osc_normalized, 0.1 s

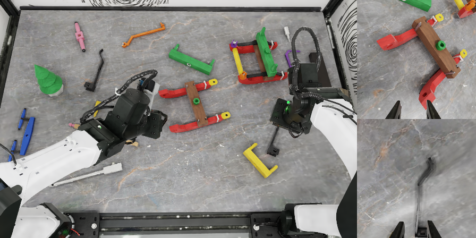R 282 -313 73, 17 -8 -98, -39 -92 0, 27. L 291 42 95, 47 -50 -72, -36 -86 36, 29. Camera -7 5 853, 36 -2 -93, -1 -100 2

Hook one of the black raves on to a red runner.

[0.004, 0.000, -0.012, 0.001, 0.007, 0.000, 0.44, 0.000, 0.000, 0.000, 0.000, 0.000, 0.000, 0.37]
